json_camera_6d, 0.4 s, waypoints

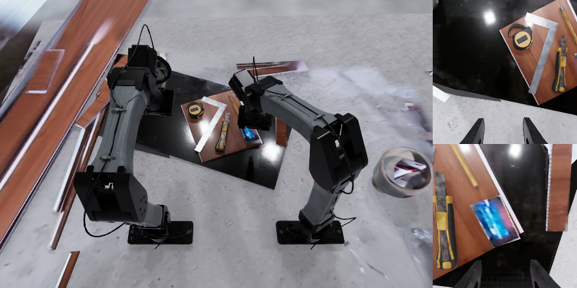R 128 -63 892, 11 25 96, 99 9 -14, 50. L -158 -107 797, 9 10 99, 99 10 -10, 41. Camera 874, -2 -49 -87
{"right": {"position": [0.128, -0.063, 0.892], "rotation": [0.124, -0.965, 0.233, 0.986, 0.093, -0.140], "gripper": 0.050}, "left": {"position": [-0.158, -0.107, 0.797], "rotation": [0.105, -0.990, 0.091, 0.991, 0.097, -0.096], "gripper": 0.041}}

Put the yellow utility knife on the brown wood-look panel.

{"right": {"position": [0.135, -0.067, 0.879], "rotation": [0.106, -0.970, 0.220, 0.992, 0.087, -0.096], "gripper": 0.050}, "left": {"position": [-0.158, -0.107, 0.797], "rotation": [0.105, -0.990, 0.091, 0.991, 0.097, -0.094], "gripper": 0.042}}
